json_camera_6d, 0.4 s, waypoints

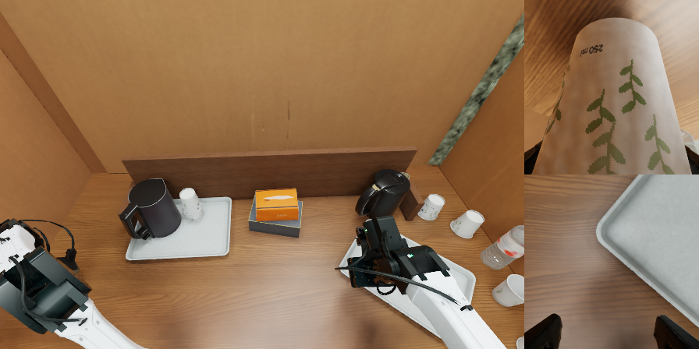R 266 261 665, 1 42 91, 100 -4 0, 54. L -632 339 710, -27 86 43, 72 47 -50, 68. Camera 820, -2 -69 -73
{"right": {"position": [0.266, 0.261, 0.665], "rotation": [-0.033, -0.907, 0.419, 0.999, -0.036, 0.001], "gripper": 0.054}, "left": {"position": [-0.632, 0.339, 0.710], "rotation": [0.638, -0.174, 0.750, 0.722, 0.473, -0.505], "gripper": 0.068}}

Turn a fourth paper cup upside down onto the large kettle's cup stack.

{"right": {"position": [0.266, 0.261, 0.665], "rotation": [-0.034, -0.908, 0.419, 0.999, -0.037, 0.001], "gripper": 0.054}, "left": {"position": [-0.541, 0.333, 0.674], "rotation": [0.510, -0.666, 0.545, 0.859, 0.429, -0.280], "gripper": 0.056}}
